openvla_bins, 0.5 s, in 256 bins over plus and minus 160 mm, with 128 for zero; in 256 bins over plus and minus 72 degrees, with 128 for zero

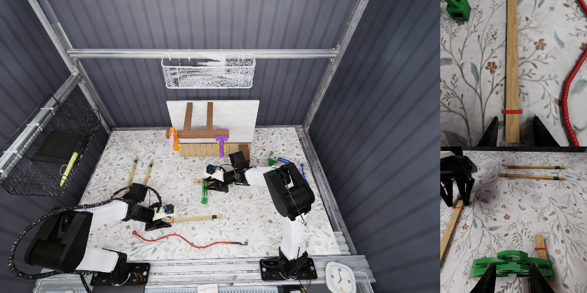R -57 170 926, -88 31 36, -2 -77 63, 34. L -218 317 877, 66 44 61, 8 76 -64, 34. Camera 891, 0 -64 -77

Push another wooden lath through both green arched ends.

128 128 128 128 128 128 0 128 128 127 128 128 128 83
